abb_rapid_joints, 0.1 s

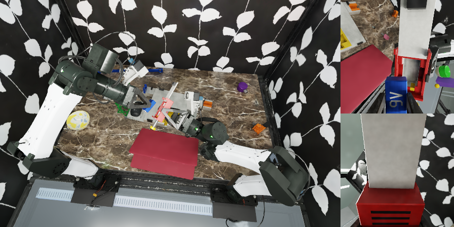R joints 51 74 31 76 -25 73, 176 19 375, 17 86 49, 58 31 -75, 50. L joints -29 79 109 -84 40 -10, 183 79 397, 8 -79 -61, -57 -54 62, 25. Camera -175 -28 909, 54 4 -84, 9 -100 2
T_ROB_R: MoveAbsJ [50.7,74.3,30.7,76.0,-24.9,73.2], vmax, fine, tool0;
T_ROB_R: g_MoveTo 49.8;
T_ROB_L: MoveAbsJ [-29.4,78.7,109.1,-83.6,39.5,-10.3], vmax, fine, tool0;
T_ROB_L: g_MoveTo 24.6;

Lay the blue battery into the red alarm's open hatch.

T_ROB_R: g_MoveTo 8.4;
T_ROB_L: MoveAbsJ [-31.8,77.8,106.1,-75.7,40.9,-10.8], vmax, fine, tool0;
T_ROB_L: g_MoveTo 0.0;
